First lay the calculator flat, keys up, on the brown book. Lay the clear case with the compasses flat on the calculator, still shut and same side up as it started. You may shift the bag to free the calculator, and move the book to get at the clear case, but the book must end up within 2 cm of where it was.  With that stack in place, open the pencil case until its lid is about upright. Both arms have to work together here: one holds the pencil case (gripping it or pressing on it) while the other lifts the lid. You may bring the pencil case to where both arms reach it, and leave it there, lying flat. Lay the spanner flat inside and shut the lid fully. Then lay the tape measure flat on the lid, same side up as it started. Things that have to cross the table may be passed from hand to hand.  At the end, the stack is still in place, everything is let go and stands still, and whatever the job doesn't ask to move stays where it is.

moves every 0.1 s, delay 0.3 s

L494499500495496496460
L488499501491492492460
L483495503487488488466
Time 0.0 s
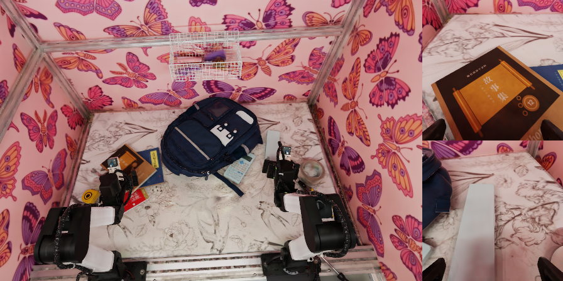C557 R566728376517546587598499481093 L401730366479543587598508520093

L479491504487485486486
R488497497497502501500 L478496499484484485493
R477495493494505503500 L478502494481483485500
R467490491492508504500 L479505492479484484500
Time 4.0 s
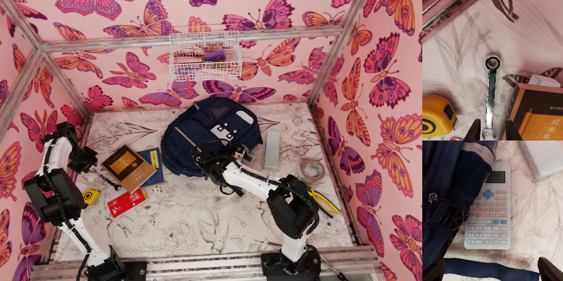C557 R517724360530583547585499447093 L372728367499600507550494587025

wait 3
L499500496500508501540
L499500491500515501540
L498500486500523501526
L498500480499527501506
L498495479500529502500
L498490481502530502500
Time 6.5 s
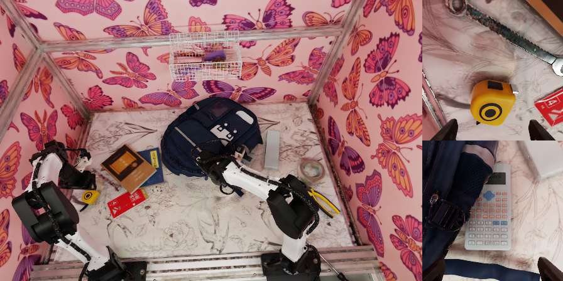C557 R517724360531583547585499447093 L370729345503600501599498489069

L496517493502513503500
L496515497502508503500
L496513499503505503500
L497514498502503502500
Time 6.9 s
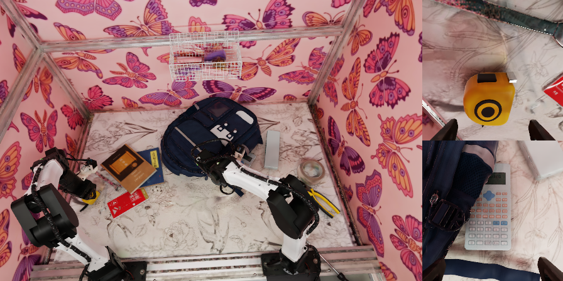C557 R517724360531583547585499447093 L371734340503600499594497467069

L498512496
L498511496
L499512496
L500514494
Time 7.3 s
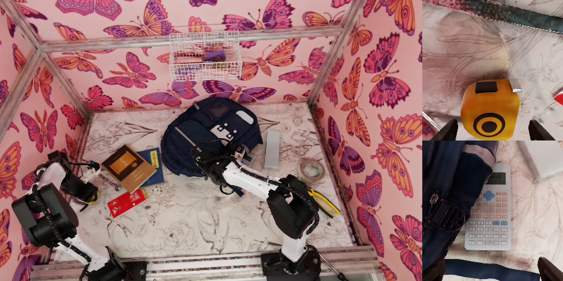C557 R517724360531583547585499447093 L370737340501600501593500463069

L500515494
L500514494
L500511494
L500508494
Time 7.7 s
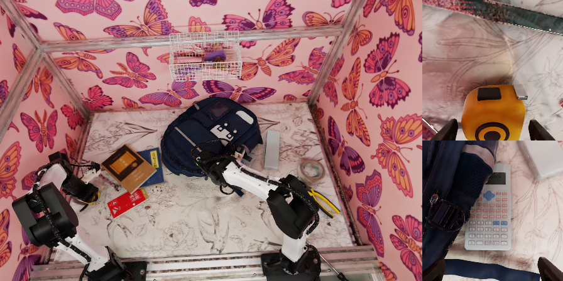C557 R517724360531583547585499447093 L370739341500600502593501463069

L500506494
L500506493
L501506493
L501505493
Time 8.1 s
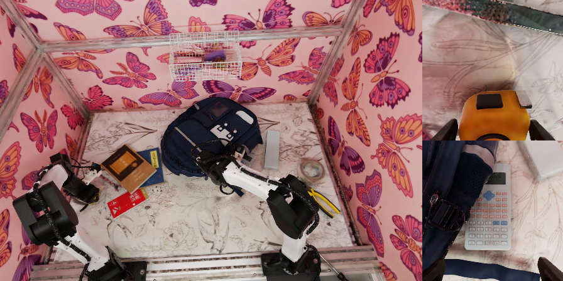C557 R517724360531583547585499447093 L370741341500600503593501463069

L500502496
hold
hold
hold
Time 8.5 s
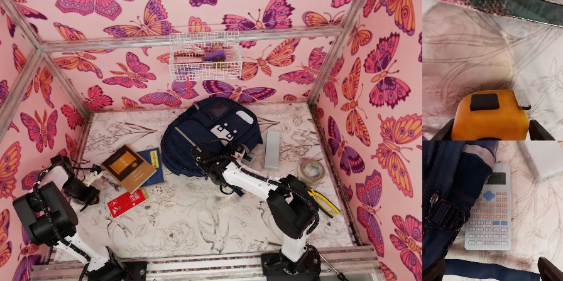C557 R517724360531583547585499447093 L370743339500600501593500462069

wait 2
L500500500500500500495
L500500500500500500495
L500500500500500500490
L501500500500500500490
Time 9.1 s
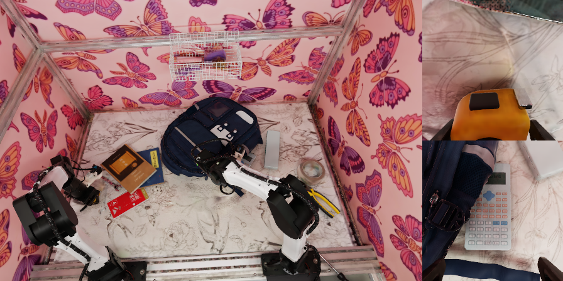C557 R517724360531583547585499447093 L370743339500600501592500462069

L501500500499500500490
L501500500499500500490
L501500499499500500490
L501500499500500500495
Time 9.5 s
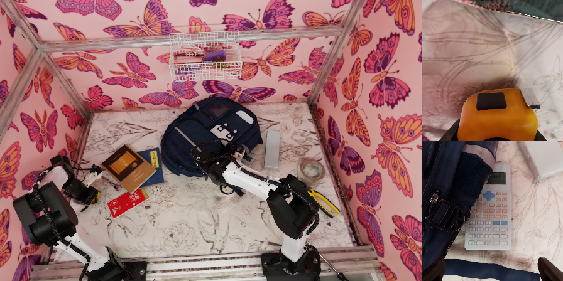C557 R517724360531583547585499447093 L369743339500600501592501462056

L501500500500500500495
L500493494500500500495
L499486488500500500505
L497486475
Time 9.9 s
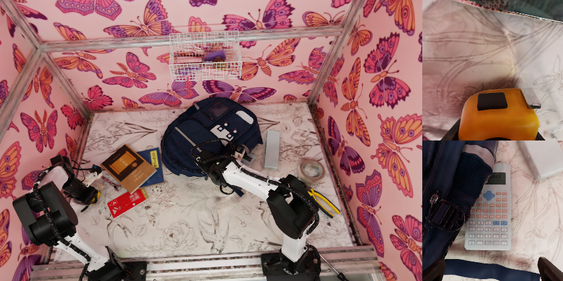C557 R517724360531583547585499447093 L369743339500600501592501462055

L494487463
L492489462
L491492468502502502500
L493499483503503502500
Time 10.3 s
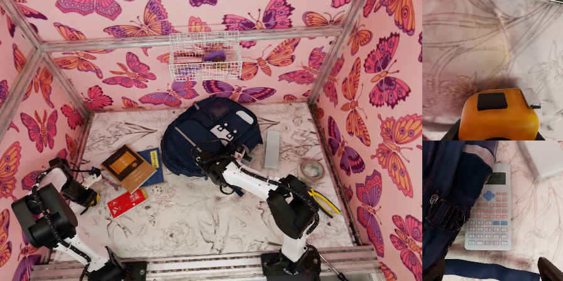C557 R517724360531583547585499447093 L370742334501600499593499463055

L494504494503503502500
L495502502504502503500
L495500504504501503500
L495500504503501502500
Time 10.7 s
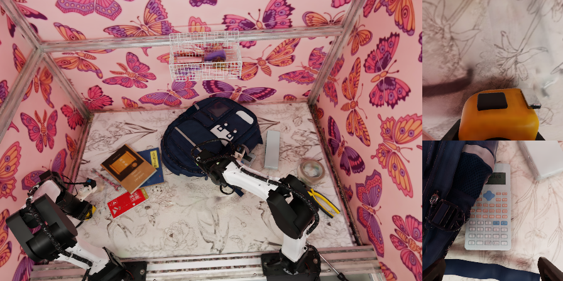C557 R517724360531583547585499447093 L369742323502600497593497463055

L495500504503501502500
L495500504503501502517
L496500503503500502517
L497499503502500501511
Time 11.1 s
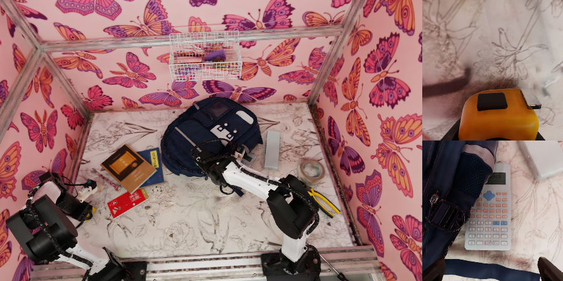C557 R517724360531583547585499447093 L369743323502600498592498462055

L499498501
L500497501
L500497501
L500497501
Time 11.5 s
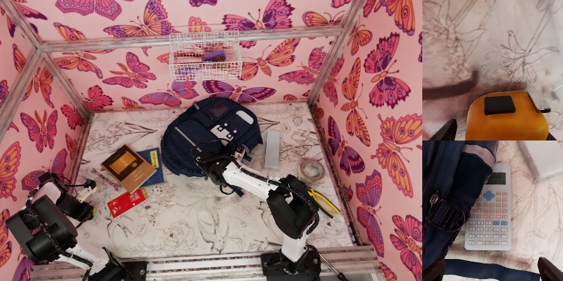C557 R517724360531583547585499447093 L367743324500600500592500462071

L500497501
L500485501
L500473501
L500464501
L501462499
L507474506500495494495
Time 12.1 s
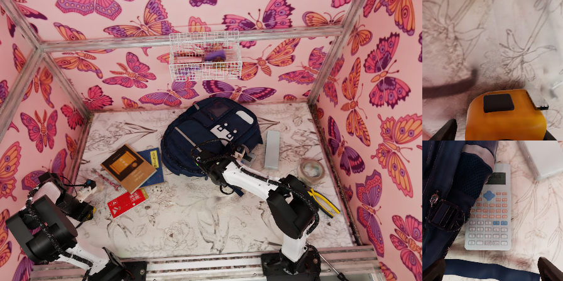C557 R517724360531583547585499447093 L367742324500600500592500461071

L513485514501490488495
L517494523502485482490
L521501529502482478490
L524502531502480476490
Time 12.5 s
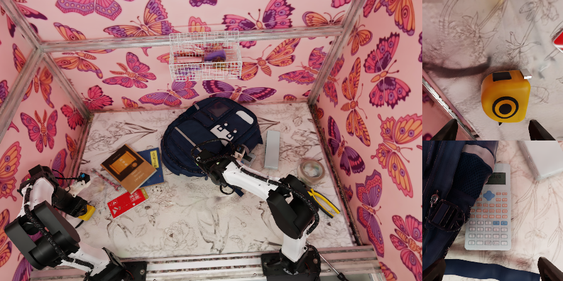C557 R517724360531583547585499447093 L366731326499600503593502463068

L525500533503480476490
L525498534503480476490
L526498536504480476490
L526499536503480475492
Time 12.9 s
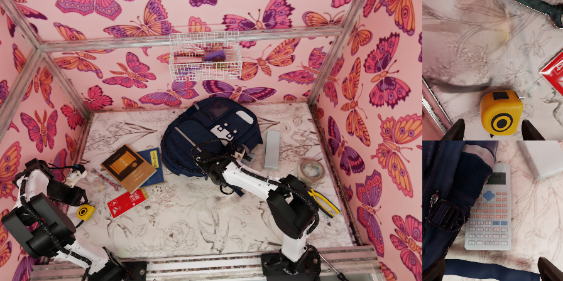C557 R517724360531583547585499447093 L368729334514599508597488478054

L527498536503480475500
L525498537504480475500
L525498536504480475500
L522500535505480475500
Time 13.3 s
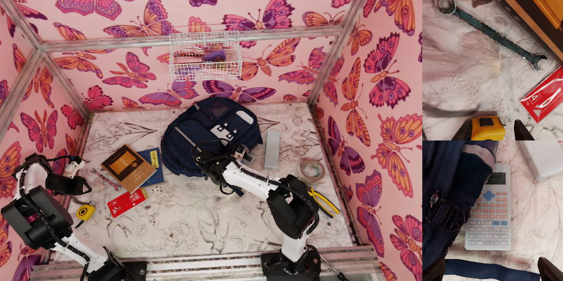C557 R517724360531583547585499447093 L372728344529594518596471495041

L519501534505480475500
L516503532506480475500
L514505530506480475500
L513509526506480475500
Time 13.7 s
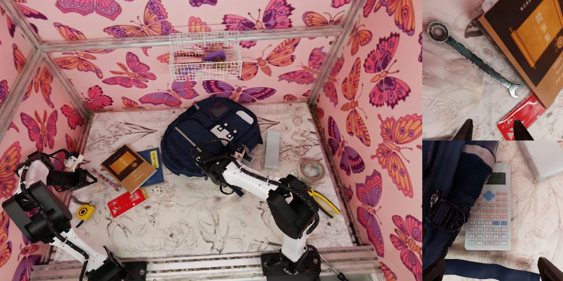C557 R517724360531583547585499447093 L376728353542586529587453512040

L512512522505481474500
L508514519505481475500
L505513518506480475500
L504509514505485481500
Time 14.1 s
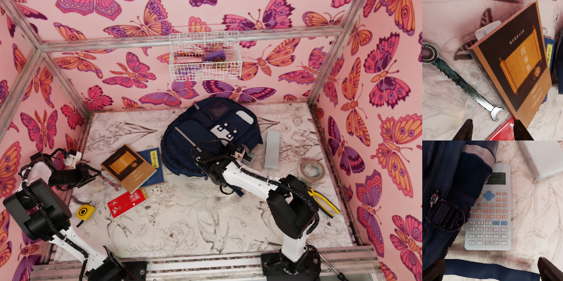C557 R517724360531583547585499447093 L379729360551575543574437524040

L503508514506487482500
L501506514507489484500
L502509511506489483500
L503508509504492486500
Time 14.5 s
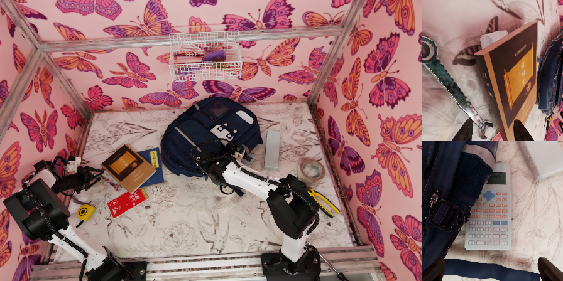C557 R517724360531583547585499447093 L380732362554564554556424534040

L503507509505492486500
L502506509505491486500
L503508508505491485500
L502505507504493488500
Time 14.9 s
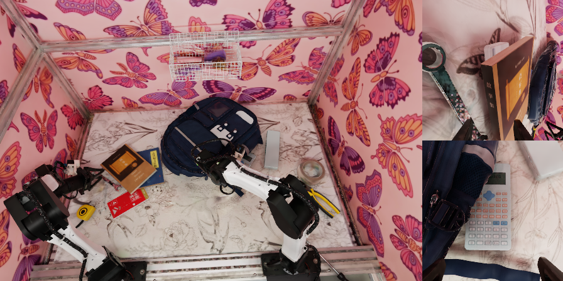C557 R517724360531583547585499447093 L380734365554557562544418536040

L502502507505497492500
L502500505504499494500
L504501503503500495500
L505503501502501495500
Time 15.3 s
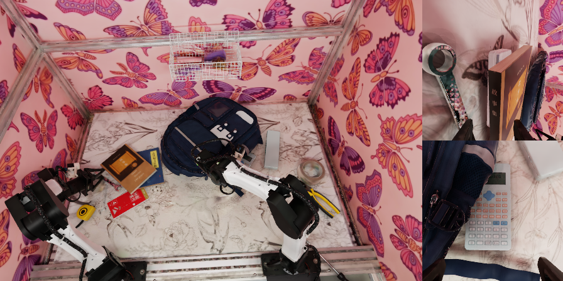C557 R517724360531583547585499447093 L379736366553551568534414538040

L505503500502501495500
L505504500502501496500
L504502499501501497500
L502500500
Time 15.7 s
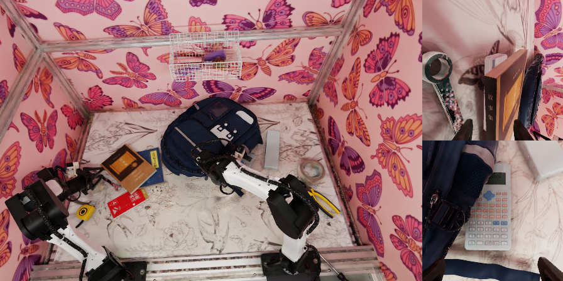C557 R517724360531583547585499447093 L379736367552548570532413536040

hold
hold
hold
hold
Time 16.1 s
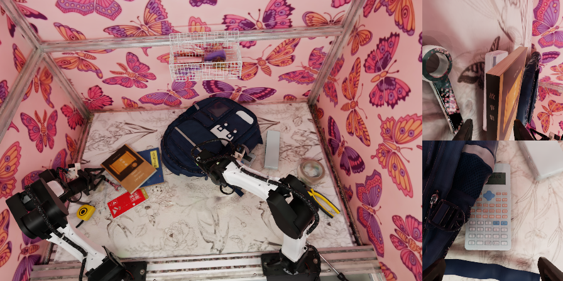C557 R517724360531583547585499447093 L380736367555546570529411535040

R498511499503500498495 L502503505
R496521498506501496495 L506505510
R495532497508502494500 L509505513
R495537496509502494500 L511504514
R497525499508502496500 L509503510
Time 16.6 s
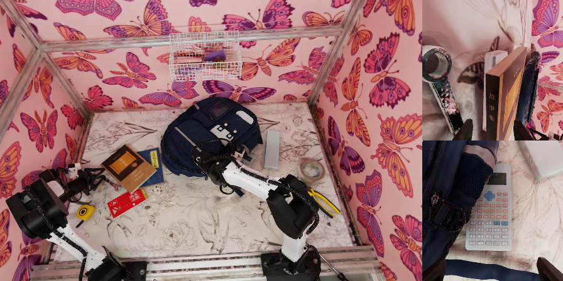C557 R517725360531582548585500447090 L380737367555545570529411535040

R500518503508502498500 L508504509
R500514505507502499500 L508505508
R501513503505501499500 L508505507
R503516501503501498500 L505502504502499498495
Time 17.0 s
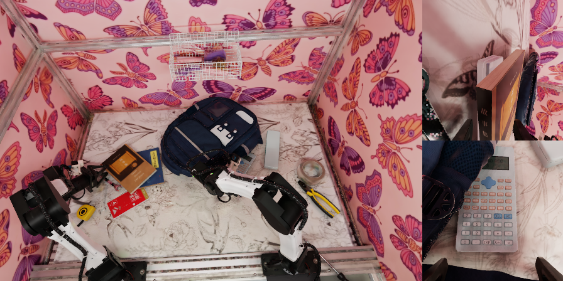C557 R515735358535578552584497447089 L382737371555544571529410533040

R503514501503501498500 L501499501505499496495
R504513501 L500497499507499494490
R505512500 L500493500508500494490
R506509502 L499489501509500493490
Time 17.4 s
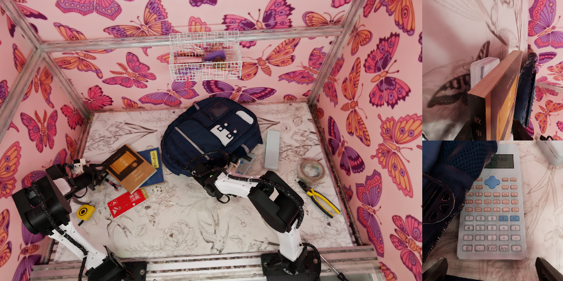C557 R515739360536576554584500446089 L384737372556542571527409533037

R507507503 L500484502511501492490
R509506505 L500482502512501492493
R509506505 L501482502512502493500
R508506504 L501484502510502495500
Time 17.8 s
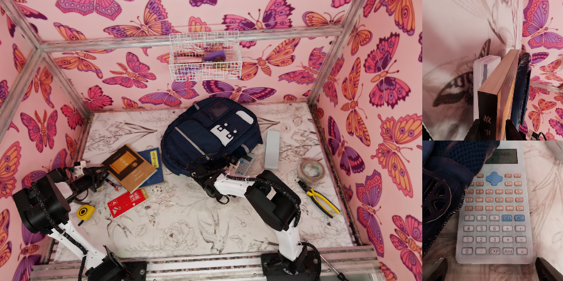C557 R514741361535576555584500445089 L384737372557536574521407529022

R506505503 L501486502507502497500
R504504501 L501488501505502499500
R504503501 L501491501504501500500
R504503501 L501492501504501500500
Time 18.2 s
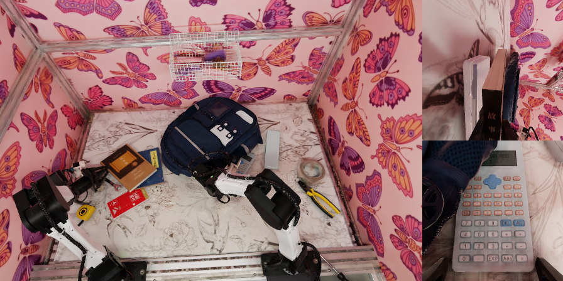C557 R516742362536576555584500445089 L384735372559526576515404522018

R503503501 L501492501504501500500
R503502501 L501493501503501500500
R503501500 L500495500
R502500500 L500496500
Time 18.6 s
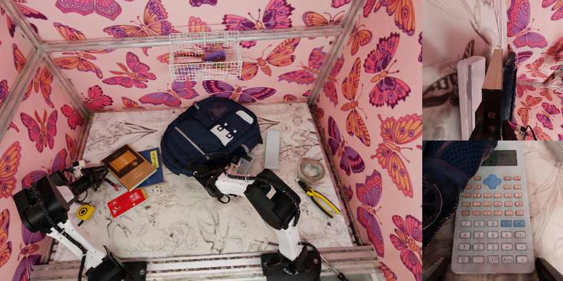C557 R516743362536575555584500445089 L384734372559524577514403520018

L500497500
L500497500
L500498500
L500498500
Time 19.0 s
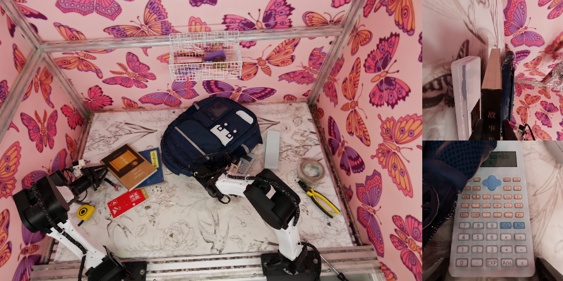C557 R516743362537574556584500445089 L384733372560523577514403518018

L500498500
L500498500
L500498500
L500498500
L500498500
L500498501
L499498501
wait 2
R500501499499500500472 L499499501500500501482
R500501499499500500472 L499499501500500500482
R500501499499500500484 L499500501500500500487
